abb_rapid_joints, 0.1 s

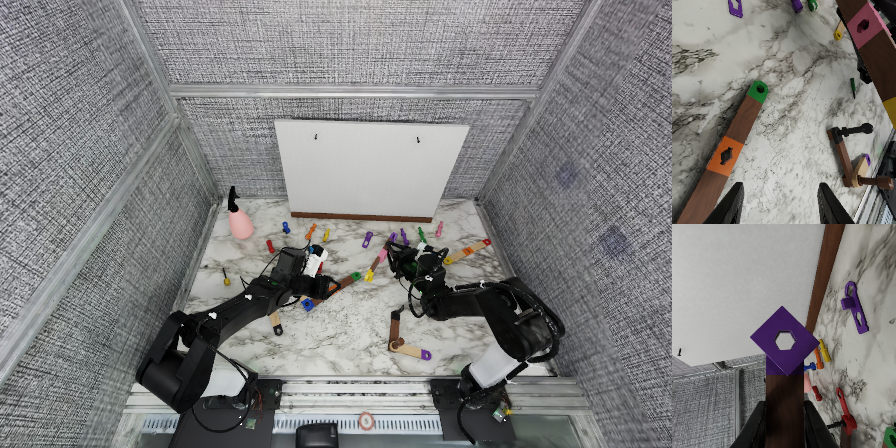R joints 23 96 29 57 -6 97, 393 -117 138, 86 48 -17, -20 1 -98, 25. L joints -27 79 39 -5 30 -19, 273 72 112, 32 -72 -61, -47 -68 56, 52. Camera -124 59 886, 64 0 -77, 0 -100 0
T_ROB_R: MoveAbsJ [23.1,95.8,28.5,57.4,-6.2,97.0], vmax, fine, tool0;
T_ROB_R: g_MoveTo 25.4;
T_ROB_L: MoveAbsJ [-26.6,78.6,38.7,-4.6,29.9,-19.4], vmax, fine, tool0;
T_ROB_L: g_MoveTo 51.6;

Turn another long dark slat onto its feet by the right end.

T_ROB_R: MoveAbsJ [23.0,95.3,28.7,57.5,-6.2,96.8], vmax, fine, tool0;
T_ROB_R: g_MoveTo 0.0;
T_ROB_L: MoveAbsJ [-26.6,79.1,36.0,11.4,34.2,-35.6], vmax, fine, tool0;
T_ROB_L: g_MoveTo 52.0;
